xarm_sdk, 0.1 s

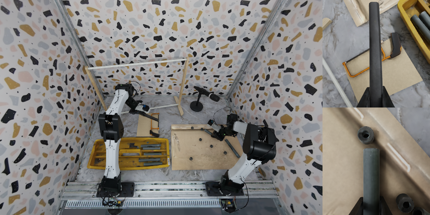R 341 -334 16, 28 32 -90, 75 -66 0, 19. L 427 170 157, -10 -56 -82, -88 44 -19, 14. Camera -125 66 894, 64 -2 -77, -1 -100 1
right.set_servo_cartesian([341.4, -334.0, 16.2, 179.9, -25.4, 48.9])
right.set_gripper_position(169)
left.set_servo_cartesian([426.7, 170.1, 157.0, -166.8, -32.2, -123.6])
left.set_gripper_position(130)

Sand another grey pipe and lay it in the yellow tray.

right.set_servo_cartesian([337.4, -333.1, 19.4, 180.7, -24.7, 49.0])
right.set_gripper_position(0)
left.set_servo_cartesian([426.6, 170.1, 157.2, -166.9, -32.2, -123.6])
left.set_gripper_position(0)
